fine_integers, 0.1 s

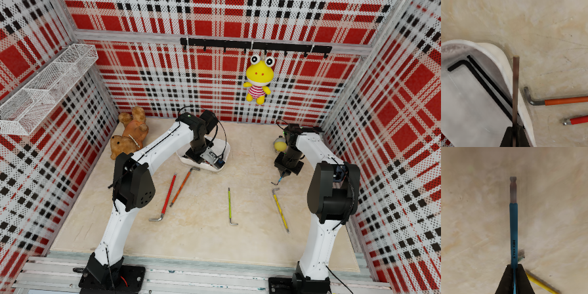R 408 -295 69, -2 -1 -100, -53 -85 2, 5. L 429 57 114, 16 -7 -99, -82 55 -17, 3. Camera -53 -29 802, 63 1 -78, 6 -100 3
40797,-29454,6884,30097,-8601,-310,487,42948,5677,11399,-14293,26740,-2122,336

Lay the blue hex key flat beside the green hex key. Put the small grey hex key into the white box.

38372,-26313,6230,30801,-6285,4,0,46531,7068,11782,-16053,25115,-2898,0
